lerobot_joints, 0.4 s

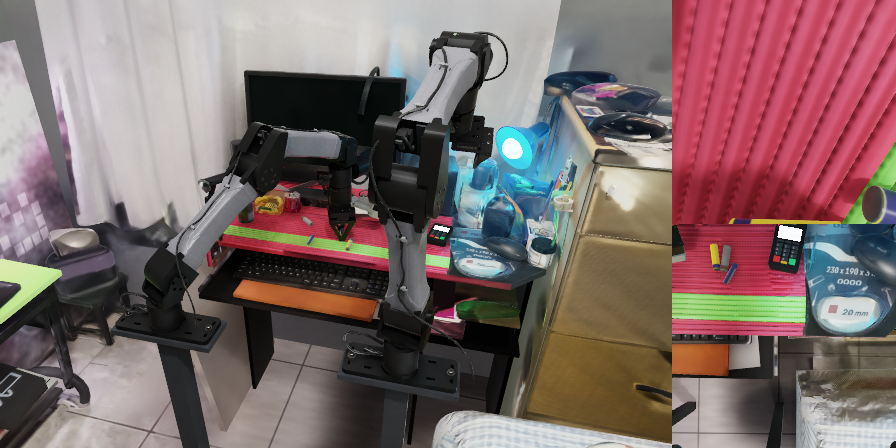R joints -13 77 98 -84 -6 -12, 276 -272 316, 46 1 -89, 1 -100 -1, 92. L joints -29 147 130 -70 0 41, 441 -16 19, 5 -2 -100, -94 -34 -4, 47. Camera -626 -267 669, 84 21 -50, 24 -97 0
{"right_j1.pos": -13.2, "right_j2.pos": 76.7, "right_j3.pos": 97.8, "right_j4.pos": -84.1, "right_j5.pos": -5.9, "right_j6.pos": -11.7, "right_grip.pos": 100, "left_j1.pos": -29.3, "left_j2.pos": 146.8, "left_j3.pos": 130.5, "left_j4.pos": -70.3, "left_j5.pos": 0.1, "left_j6.pos": 40.6, "left_grip.pos": 51}

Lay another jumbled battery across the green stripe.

{"right_j1.pos": -13.2, "right_j2.pos": 76.7, "right_j3.pos": 97.8, "right_j4.pos": -84.1, "right_j5.pos": -5.9, "right_j6.pos": -11.7, "right_grip.pos": 100, "left_j1.pos": -29.3, "left_j2.pos": 141.1, "left_j3.pos": 127.9, "left_j4.pos": -70.4, "left_j5.pos": 0.2, "left_j6.pos": 40.7, "left_grip.pos": 39}
